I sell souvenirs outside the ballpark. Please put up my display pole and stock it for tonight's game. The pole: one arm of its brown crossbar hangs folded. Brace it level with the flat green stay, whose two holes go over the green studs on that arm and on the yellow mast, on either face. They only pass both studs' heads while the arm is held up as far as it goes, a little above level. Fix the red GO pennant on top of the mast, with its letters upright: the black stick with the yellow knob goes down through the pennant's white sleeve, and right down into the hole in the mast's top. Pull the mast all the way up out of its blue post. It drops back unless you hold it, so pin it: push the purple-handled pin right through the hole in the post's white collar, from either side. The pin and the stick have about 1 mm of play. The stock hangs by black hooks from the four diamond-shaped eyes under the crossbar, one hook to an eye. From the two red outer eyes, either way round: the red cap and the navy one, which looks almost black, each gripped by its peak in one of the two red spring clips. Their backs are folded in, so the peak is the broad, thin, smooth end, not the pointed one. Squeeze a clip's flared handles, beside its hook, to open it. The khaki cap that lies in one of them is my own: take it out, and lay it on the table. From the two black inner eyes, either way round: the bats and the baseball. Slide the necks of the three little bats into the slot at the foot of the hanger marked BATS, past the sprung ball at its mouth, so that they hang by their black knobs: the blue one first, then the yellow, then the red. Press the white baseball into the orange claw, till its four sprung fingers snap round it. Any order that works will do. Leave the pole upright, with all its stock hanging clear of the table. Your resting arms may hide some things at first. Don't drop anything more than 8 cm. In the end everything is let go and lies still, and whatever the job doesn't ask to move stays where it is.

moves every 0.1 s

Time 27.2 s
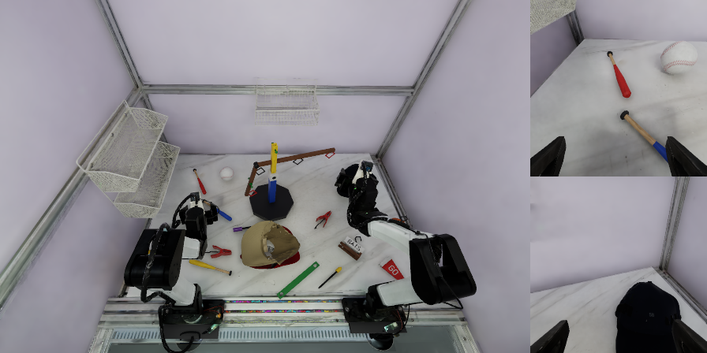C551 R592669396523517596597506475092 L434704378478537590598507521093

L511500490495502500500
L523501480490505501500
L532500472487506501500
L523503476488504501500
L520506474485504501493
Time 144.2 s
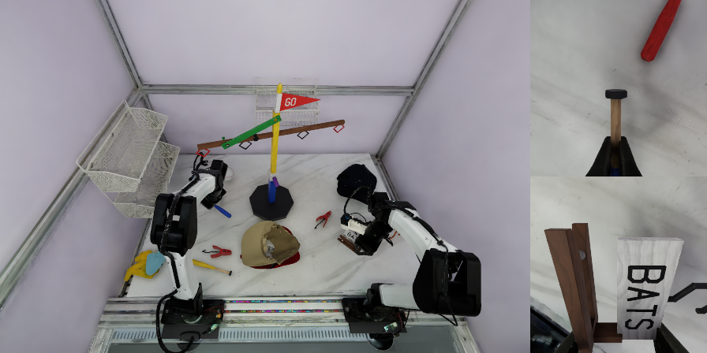C551 R591705335490599498564508577057 L444708383471592526561497579008

R455462518521491507490 L517455483523518507494
R460462518521492505490 L515452484526519507494
R464464517521492503490 L513455484525518507494
R463463516521491503490 L513459483525518508494
R463461518523491503490 L515460483524518508494
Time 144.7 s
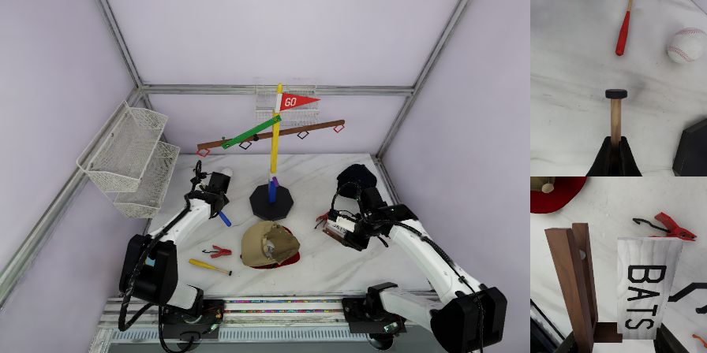C551 R574690339482596523548488587057 L450692373475579557578481560008

R463459520524491503490 L515459483525519508494
R463458521525492503490 L515458483525518507494
R462456522525492504490 L515458483525518507494
R461454524526492505490 L516458483524517507494
R460455525527491505490 L517459482523517508494
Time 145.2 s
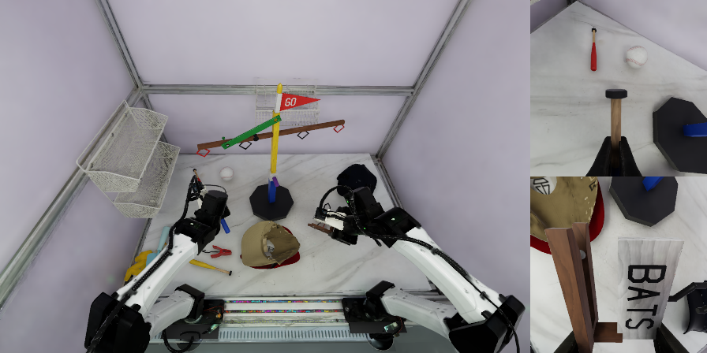C551 R558675342471586543531466589057 L457677363487557581590472534008

R459455525527490504490 L517459482523517508494
R458452524528489504490 L516459481523516508494
R457448525529489505490 L516460480523516507494
R456448525529489506490 L517460480523516507494
R455448524529489506490 L518460480523516507494
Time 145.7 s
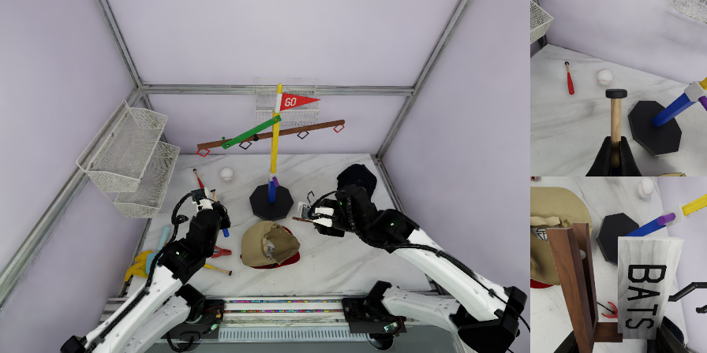C551 R542661345457570557516444581057 L463661353504532595596472506008

R454447523529488507490 L518459480524516507494
R454445522530488507490 L519458479524516507494
R452443520530487509490 L521458477524517507494
R450442517529486510490 L524457476524518506494
R450440516529486510490 L523456474525518506494
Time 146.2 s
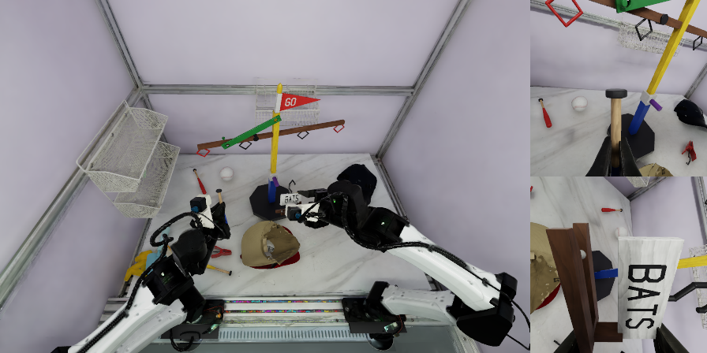C551 R526647349442550564504423564057 L470646343524507597595480477008

R451439515529486510490 L521456474525517506494
R452439513530485511490 L520455473526518505494
R452439511529485511490 L520454471527518504494
R453441509528485511490 L522458475525518503494
R454441508528486511490 L525463478523518503494
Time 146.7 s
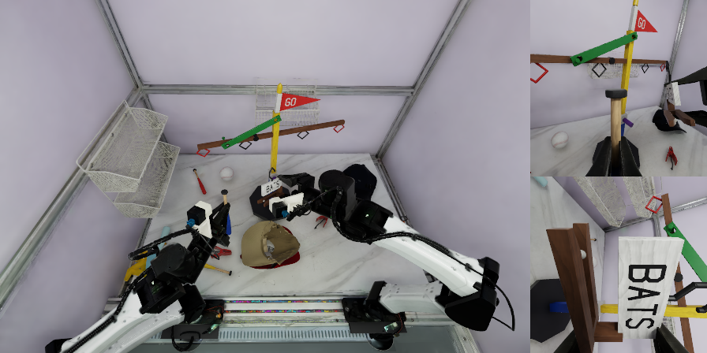C551 R510632352427529562498408540057 L477632334543485589589493456008

R465450506523489510490 L521473484518514502494
R471454508521491509490 L516484497513509501494
R475457509519492509490 L513493507508504501494
R477459511518493508490 L511500513505502501494
R482465511516495508490 L511501510504502501494
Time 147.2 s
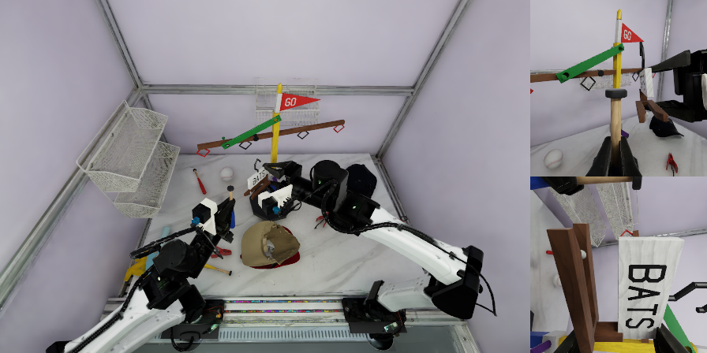C551 R500622354418514556498402522057 L480629336547480586588499452008

R485470510513496507490 L507496502505504499494
R487473510511498507490 L505491496505504498494
R488474510509499506490 L504489494506504497494
R489477509508500506490 L503489493505504497494
R490479509507500506490 L502488493505504497494
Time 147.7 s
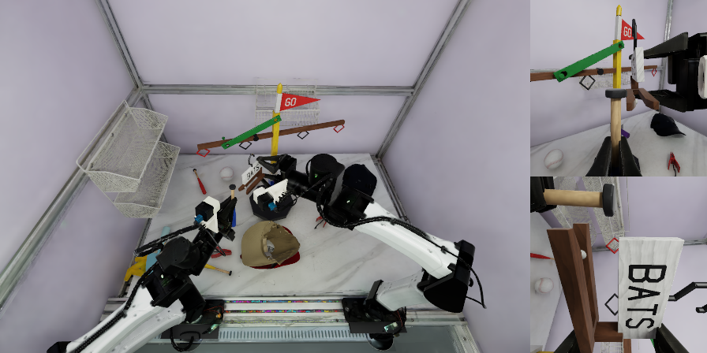C551 R496617355416509554499401514057 L481630337547480586588499452008

R490480509506500506490 L502487493505504497494
R490481509506500506490 L502486492505504497494
R492482508506500506490 L502486492505504497494
R494484507505501506490 L502486492505504497494
R496485507504501506490 L501487493505504497494
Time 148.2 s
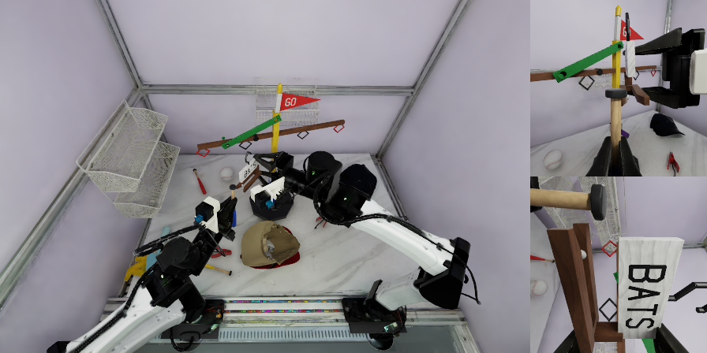C551 R494615356415507552499401511057 L481630337548480586587499451008

R496485507504501506490 L501487493505504497494
R496486507504501505490 L501487493505504497494
R497486507504501505490 L501489495504503497494
R498488506503501505490 L500492497503502498494
R499491504502501504490 L500495499
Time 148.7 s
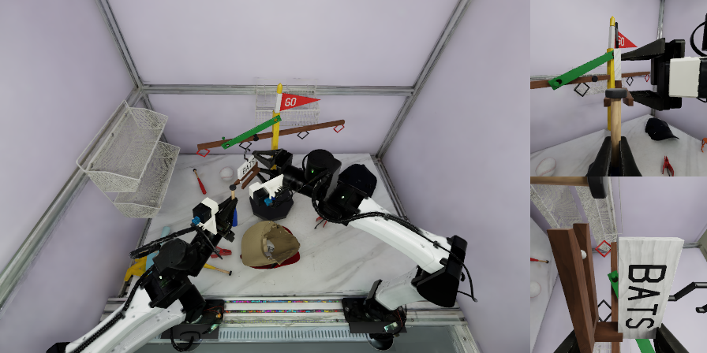C551 R493613357415503553502400509057 L482627335551476583585499447008

R500493502502501503490 L499498500
R500496501
L499501501
hold
R500502500
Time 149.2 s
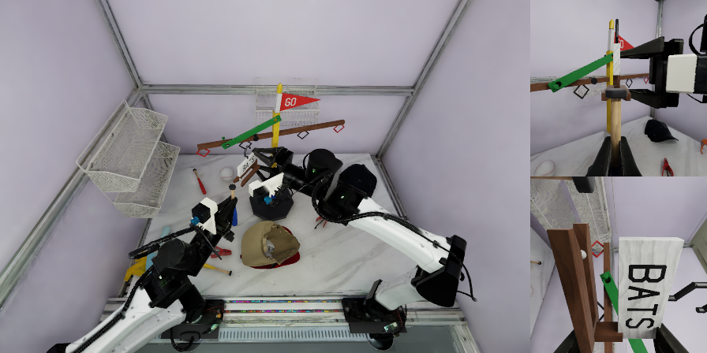C551 R493611358415500553504400507057 L482626335551475582585499447008

R500502500
R500502500
R500502500
R500502500
R500502500
R500502500
R500502500
R500502501
R501502501
R500502501
R500502500
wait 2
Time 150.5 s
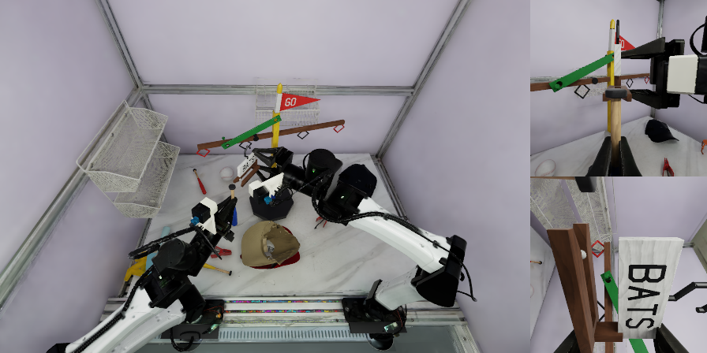C551 R493612358415501553504400507057 L482626335551475583585499448008

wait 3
L502503504500499500494
L503504507
L504506509
L505508511500499501494
L504509509
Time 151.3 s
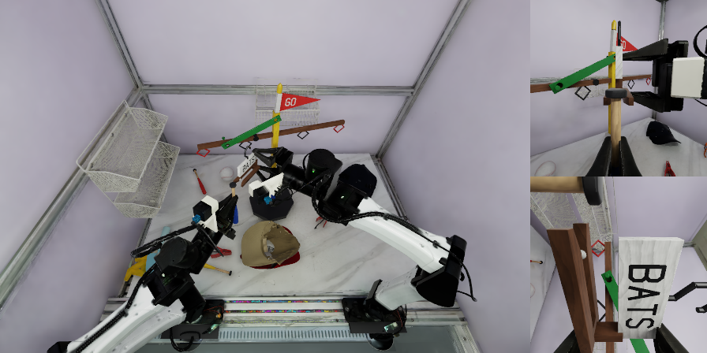C551 R493612358415501553504400508057 L482626337549474583586499449008

L506505508501500500494
L508500507503501499494
L507500505
L505503504
L502504502
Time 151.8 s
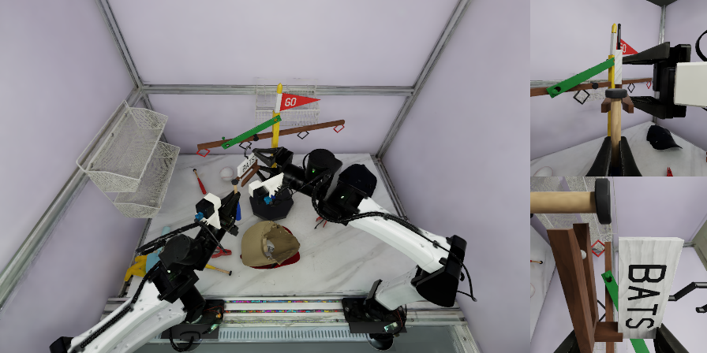C551 R493612358415501553504400508057 L483625338549471583586498449008

L502505502
L503507502
L503507502
L503507502
L502505502
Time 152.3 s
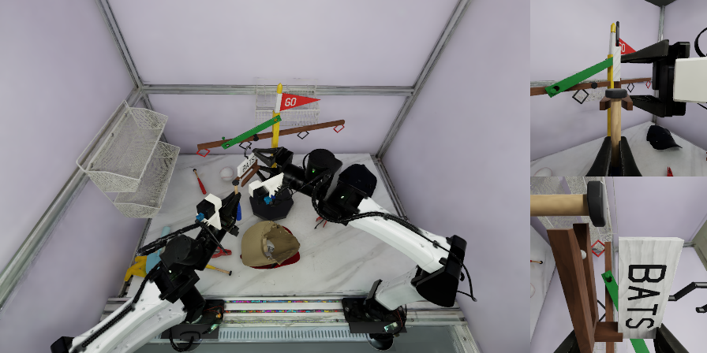C551 R493612358415501553504400508057 L484626338549471582586499448008

L501503501
hold
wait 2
L501499502
L502498504500501498494
L503499505
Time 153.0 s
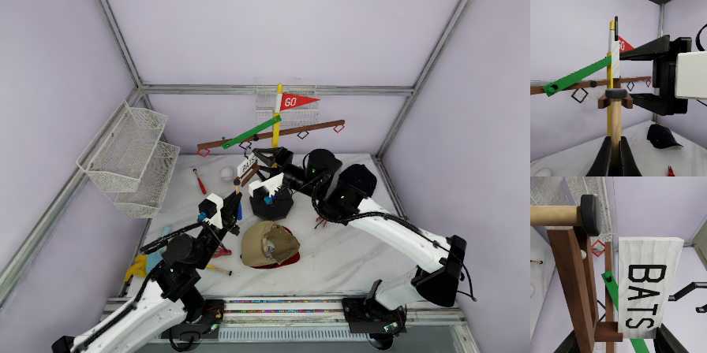C551 R493612358415501553504400508057 L484626339549472582586500448008

L503499506
L503500505
L503500505
L504501505
L504501505
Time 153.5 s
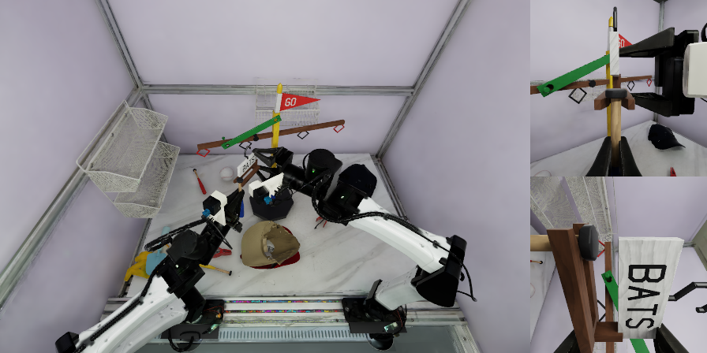C551 R493612358415501553504400508057 L486627342550472582586501448008

L504500506
L504500507
L503499505
L503500505
R499500498 L504500506
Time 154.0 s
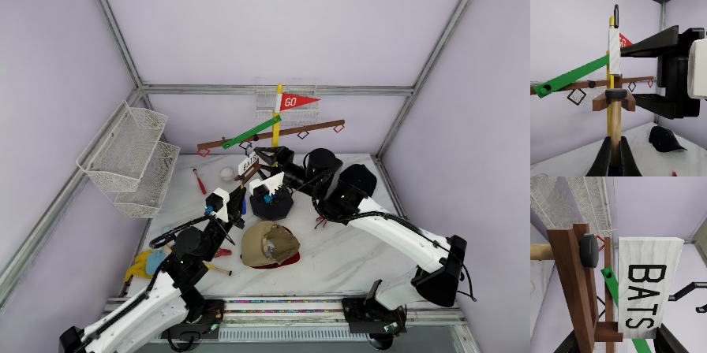C551 R494612359417501555504400508057 L487628344549471582586500449008

R498500497 L504500504
R497500496 L504501505
R496500495 L504502506499501499494
R496501495 L505503506
R496501495 L504503505
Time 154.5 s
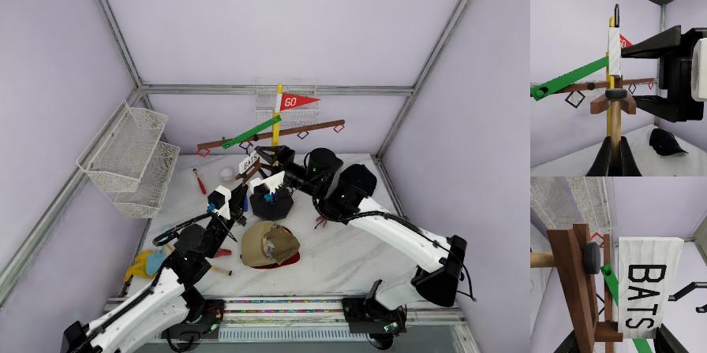C551 R495612360417501556504400508057 L488627346549470582586500448008

R496500495 L502503502
R498501497 L501502501
R502500503
R504500506500503500490
R504500506500503500490
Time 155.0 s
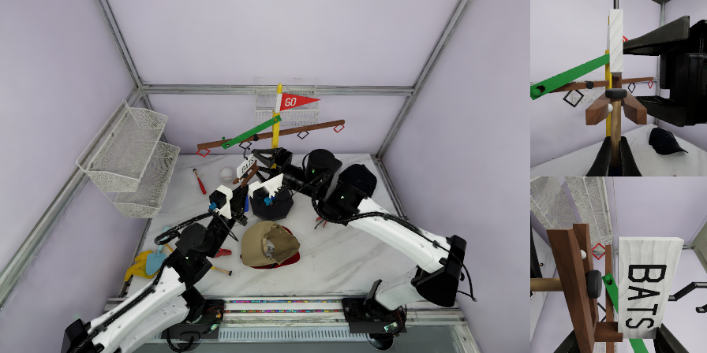C551 R493612357414501552504400508057 L489628347549470582585500448008

R504500506
R503500505
R502500503
R502500503
R501500503
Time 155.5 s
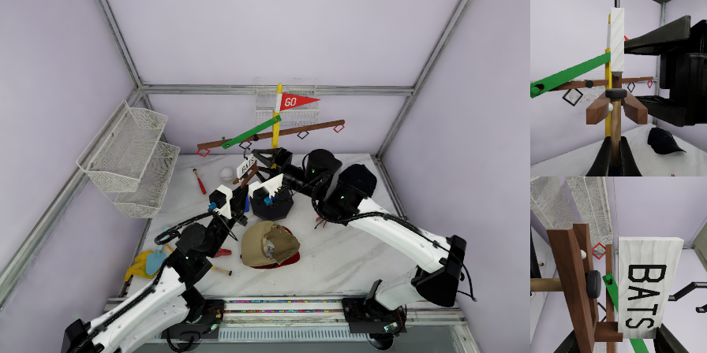C551 R493612357414501552503400508057 L489628347550471582585499448008

R501500502
R501499502
R501499502
R501499502
R501499501
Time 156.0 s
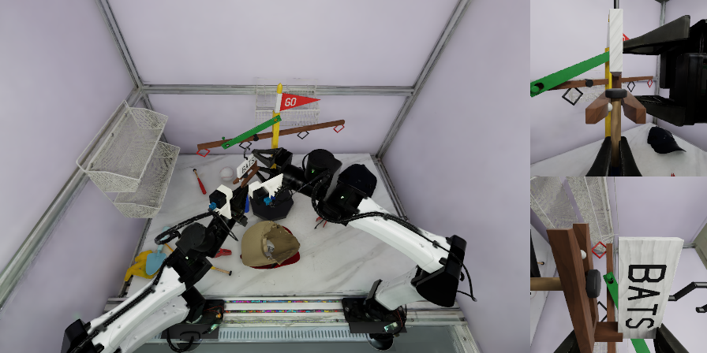C551 R493612357415502552503400508057 L489628347550471582585499448008

hold
hold
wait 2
L499499500500499500518
L499499500500499500518
L499498500500500500514
